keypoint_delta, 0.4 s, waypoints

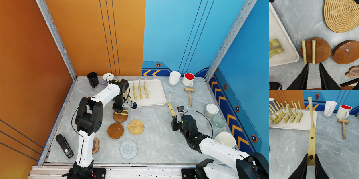R 259 784 435, -14 51 85, 99 -1 17, 18. L -99 809 502, -2 100 -2, -14 -2 -99, 28. Camera 874, 0 76 65, 100 0 0

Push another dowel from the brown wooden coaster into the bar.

R500501500517499503483500497 L502499503505500497507499505
